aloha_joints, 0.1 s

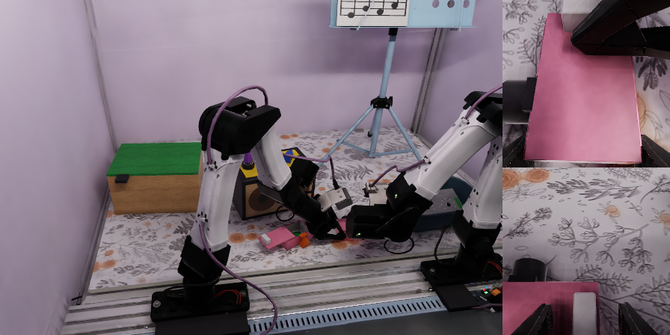R joints 82 86 28 -27 56 82, 169 -133 47, 83 -9 -56, -9 -100 4, 34. L joints -51 107 41 19 32 30, 182 -59 21, -5 -78 -63, -100 6 1, 52. Camera -568 289 688, 84 -13 -52, -15 -99 1
[-0.884, 1.867, 0.709, 0.328, 0.555, 0.516, 0.56, 1.427, 1.503, 0.489, -0.473, 0.980, 1.437, 0.36]

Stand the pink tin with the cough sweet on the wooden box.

[-0.880, 1.873, 0.719, 0.316, 0.558, 0.521, 0.50, 1.511, 1.477, 0.552, -0.686, 0.975, 1.588, 0.36]
